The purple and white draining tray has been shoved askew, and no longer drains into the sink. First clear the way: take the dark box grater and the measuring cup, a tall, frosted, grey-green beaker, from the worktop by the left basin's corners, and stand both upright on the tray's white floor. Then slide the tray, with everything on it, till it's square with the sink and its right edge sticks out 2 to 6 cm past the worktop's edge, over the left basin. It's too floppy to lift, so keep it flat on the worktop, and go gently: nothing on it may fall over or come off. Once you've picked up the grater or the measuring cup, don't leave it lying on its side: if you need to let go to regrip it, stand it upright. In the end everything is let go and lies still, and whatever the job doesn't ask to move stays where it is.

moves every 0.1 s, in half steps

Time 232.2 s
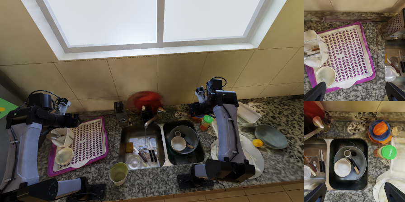C547 R564637355495588547599500511092 L391636339499588548600497508092

L522514483498510500492
L544526467496520503492
L562534455494528503500
L570526450499534504493
L565524448501534506493
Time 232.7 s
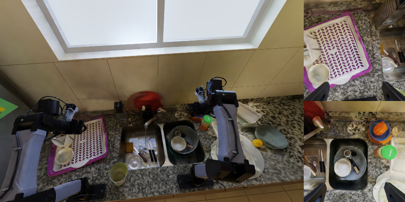C547 R564637355495588547599500511092 L400642333505590543600496496080

L563530448499534506500
L564532450497534507492
L562534451497534505492
L560534451497532505500
L560534451497530505492
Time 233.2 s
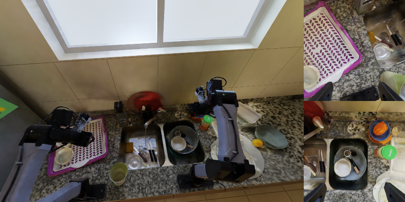C547 R564637355495588547599500511092 L414650322514592537596497472069

L560534451499530504492
L558534453499526504500
L556534454498524502492
L558532455498524502493
L557534458498522502500
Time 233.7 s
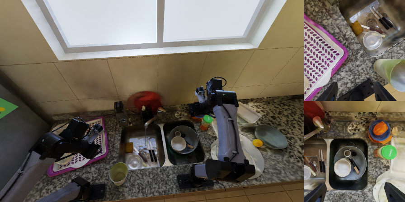C547 R564637355495588547599500511092 L426657312519594530587498451056

L557534458498520502492
L555534458498518500492
L551530462500516500500
L535520477502508500500
L530516484502506498493
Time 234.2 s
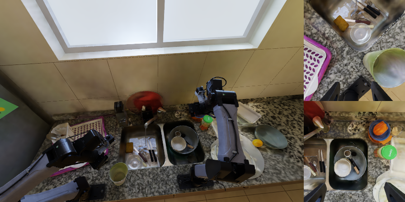C547 R564637355495588547599500511092 L438664302522595521576497435049

L526514486502506498493
L528516484500508500500
L524516484500508500500
L521514489
L517512491502504500500
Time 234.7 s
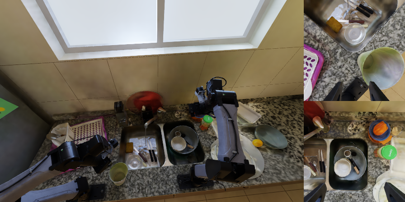C547 R564637355495588547599499511092 L443666298524595519571496430043

L515510494
L513510494502504502500
L513512494500504502500
L511512494
L508510497
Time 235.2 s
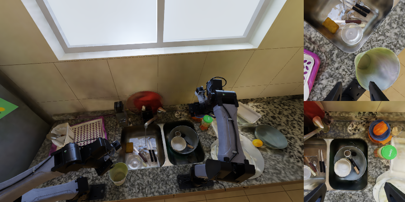C547 R564637355495588547599499511092 L446668296525595518569496428043

L504506499
L502506502
L500506502
L500504500
L500504500
L500504500
L500504500
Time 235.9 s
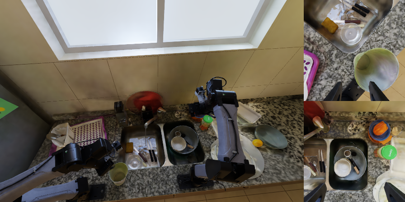C547 R564637355495588547599499511092 L446668296525595518569495428043

L500504500
L500504502
hold
hold
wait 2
L504524499502502502500
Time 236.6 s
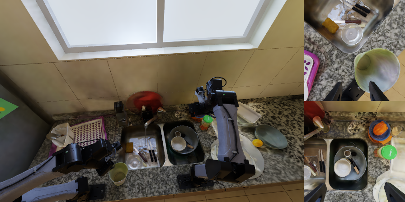C547 R564637355495588547599499511092 L446668296524595519569496428043

L506542501
L508550501503502504500
L511530505
L515520506506500497500
L513518506506498497500
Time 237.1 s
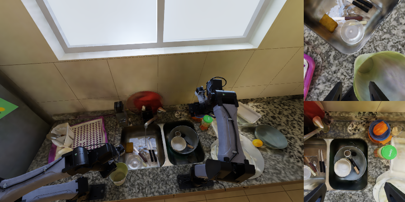C547 R564637355495588547599499511092 L447677296521596519569499427043

L509520505
L509518505
L509514505504498499500
L508516503
L507516503
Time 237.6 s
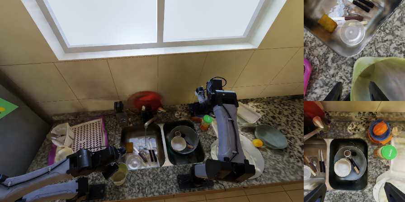C547 R564637355495588547599499511092 L448681296521596520569500427043

L505516503
L505508503
L505502503
L504498501
hold
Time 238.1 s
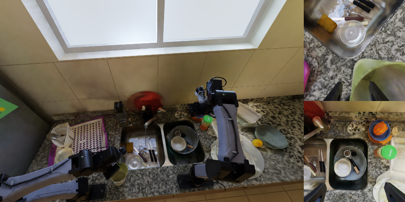C547 R564637355495588547599499511092 L449683297521596521569501428042

hold
hold
hold
L500500500502502502460
L500500500502500502460
L500500500500500500480
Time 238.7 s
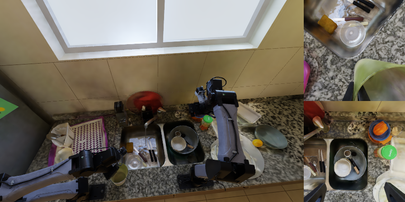C547 R564637355495588547599499511092 L449683296520595522569502427007

L498500500500500500493
L498500500500500500493
L498498500500500500493
L498500500
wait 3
L498452502
L496404503
L467384521500488500493
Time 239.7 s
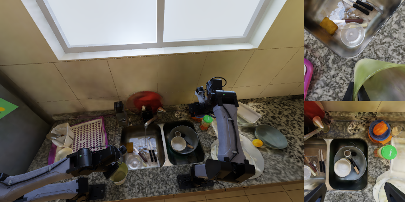C547 R564637355495588547599499511092 L450676297522595523569501428007

L429390539500476500493
L395442539495472509493
L389474526492478511493
L404486518491486507493
L436486507492494501493
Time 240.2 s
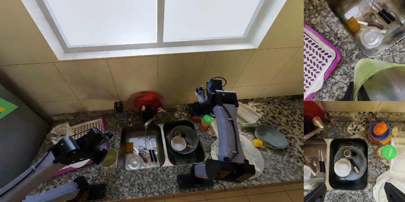C547 R564637355495588547599499511092 L433667309512595529585504448007

L443486510493496497493
L443484514495494495493
L431482524497488494493
L454482515499496494493
L456482516499498494493
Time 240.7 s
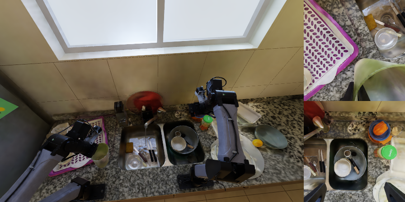C547 R564637355495588547599499511092 L419667315507596528592504461007

L453482523499494494493
L438482533501486494493
L457484526501494494493
L460484530503494493493
L453482539507492493493
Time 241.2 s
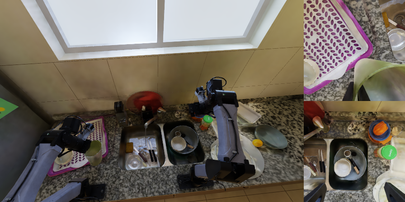C547 R564637355495588547599499511092 L406668319503597524596504474007

L438478547511484492493
L454478543511490492493
L454480545511492494493
L448480548513490494493
L433482552513482494493
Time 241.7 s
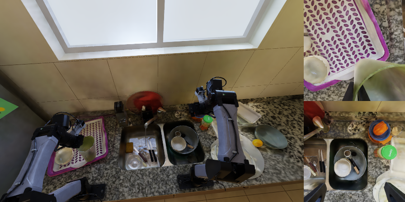C547 R564637355495588547599499511092 L393669325500597524599503489007

L448482546514488496493
L448486546514488496493
L442492549514486496493
L430496550512482496493
L446494546514486498493
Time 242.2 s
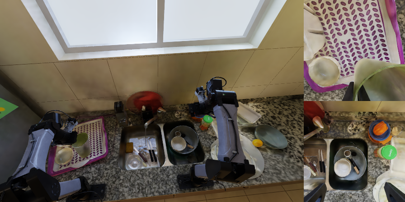C547 R564637355495588547599499511092 L380672330497597523600502504007

L469502537514494498493
L486510528514500498493
L491522522512500496493
L496530515507500495493
L498526512507500495493
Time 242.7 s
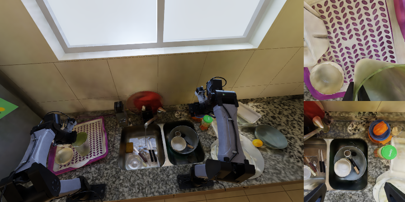C547 R564637355495588547599499511092 L377677333495596526600504507007

L496520515507500495493
L498516512507500495493
L498516512507500495493
L497516510505500495493
L497516510505500495493
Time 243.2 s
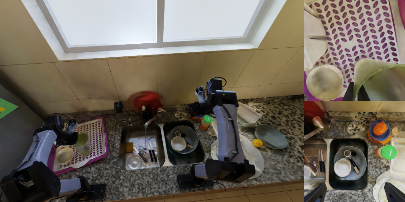C547 R564637355495588547599499511092 L377680334494596527600504507007

L497510510505500493493
L499506508505500493493
L499506508505500495493
L499506508505500495493
L499506508505500495493
L499506508505500495493
L499506508505500495493
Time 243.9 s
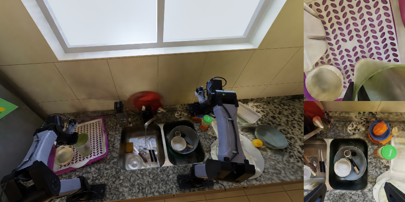C547 R564637355495588547599499511092 L376681334494596527600504507007

L499506508505500495493
L501504508505502495493
L501504508
L503504508
L503504508
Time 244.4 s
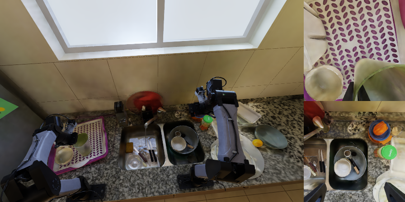C547 R564637355495588547599499511092 L376681334495596528600502508007

L503504508
L503504508
L503504508502504498527
L503504508502504498527
L505502505502502498520
L507496503
L506494499
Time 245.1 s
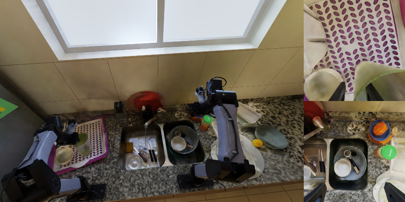C547 R564637355495588547599499511092 L375682335495595530600503508032

L508494497
L503450495
L501406496
L526380514500502498512
L556380524499502496512
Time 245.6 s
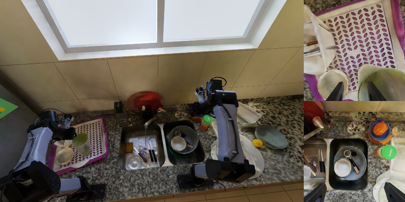C547 R564637355495588547599499511092 L374669340493593536600505508041

L583422518493500491521
L591454513488496490515
L580466509487490494508
L573464514490488497513
L570456520494486499513
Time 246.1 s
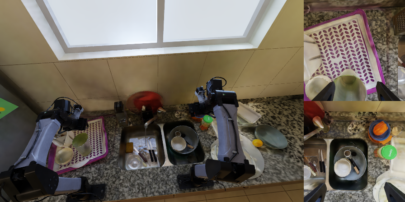C547 R564637355495588547599499511092 L392660349498593537600500504068

L566456521496486501507
L564458523496486501511
L564460523496486503511
L562462523496486503506
L562466523497486505507
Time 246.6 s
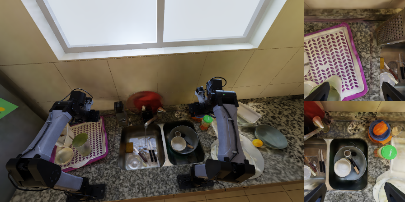C547 R564637355495588547599499511092 L407654359499592540600498507083

L560468526497486505507
L560470526499486504500
L560472526499488506500
L560474526499488506500
L559476528499488506500
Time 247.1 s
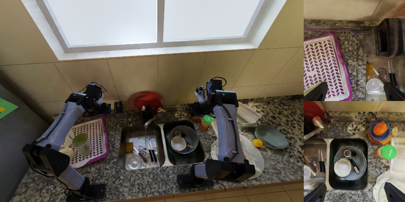C547 R564637355495588547599499511092 L421651368499591542600497509088

L559480528499488506500
L557482528499488508500
L552482525499488508500
L534486509497490508500
L523488503497490508500
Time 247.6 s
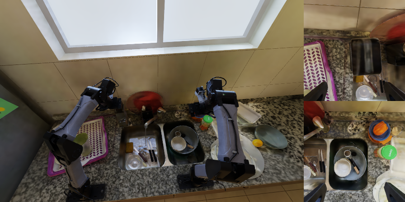C547 R564637355495588547599499511092 L436650379499589545599496511088

L516488498497490508500
L518486501497492508500
L518488499497494510500
L513492494495494511500
L508494489495496511500
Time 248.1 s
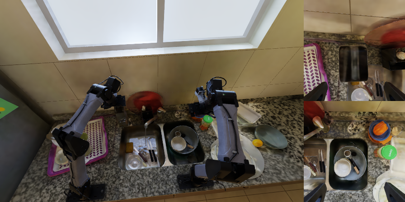C547 R564637355495588547599499511092 L441649383498588547599495514088

L504492487495496511500
L503492490495496511500
L505492491495496509500
L505494489495496509500
L500496484494496511500
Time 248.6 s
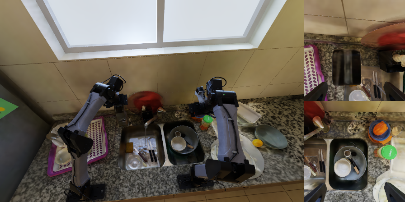C547 R564637355495588547599499511092 L444649385497588547599495515088

L495494480494496511500
L493494479495498511500
L491494477495498511500
L491496477495498511500
L491496477495498509500
L491496477495498509500
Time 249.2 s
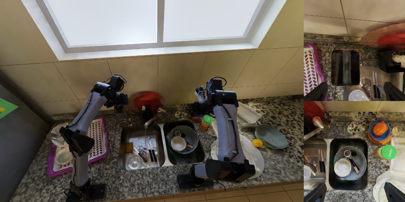C547 R564637355495588547599499511092 L445649385497588547599495515088

L491496477495498509500
L491494477495498509500
L493494479495498509500
L491494479495498509500
L491492479495498509500
L491492477495498509500
L479514481495496509500
L465534483495494509500
L465554493497494508500
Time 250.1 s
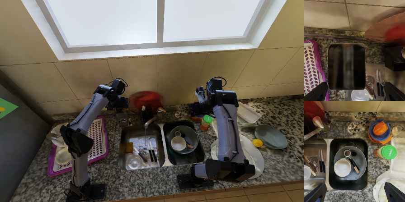C547 R564637355495588547599499511092 L443658383493592539599500516088

L473538512508496503500
L482510527518496499500
L488498530520498499500
L492490527518500499500
L491488522516500500500
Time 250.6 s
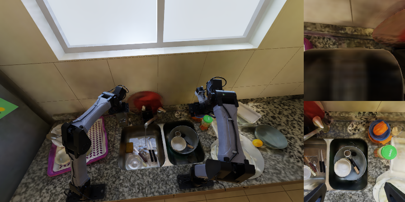C547 R564637355495588547599499511092 L441671386493592539598500518088

L488484516514500502500
L488482512512500502500
L489478508510502503500
L489476508510502503500
L487478506508500503500
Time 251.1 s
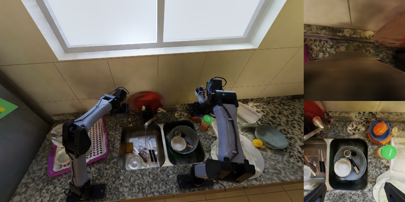C547 R564637355495588547599499511092 L441675388493591542598499518088

L487478506508500503500
L489480506507500503500
L488480504507502503500
L488476502507502503500
L488476498505502505500
